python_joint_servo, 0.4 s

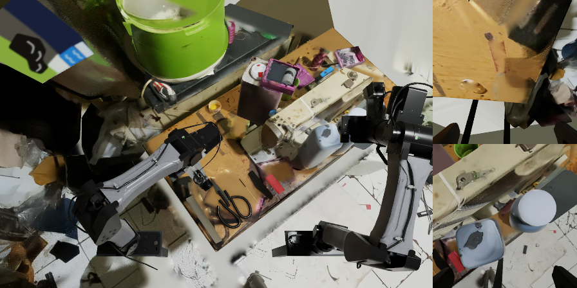R joints -13 75 100 -84 -5 -11, 277 -355 313, 51 0 -86, -1 -100 0, 92. L joints -47 92 79 -73 -18 92, 243 132 140, 26 18 -95, -66 75 -4, 91. Camera -74 31 1054, 38 -1 -93, 0 -100 1
right.servo_j([-0.224, 1.316, 1.746, -1.459, -0.094, -0.185])
right.gripper.move(0.092)
left.servo_j([-0.825, 1.611, 1.378, -1.278, -0.313, 1.602])
left.gripper.move(0.091)

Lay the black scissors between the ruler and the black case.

finish()
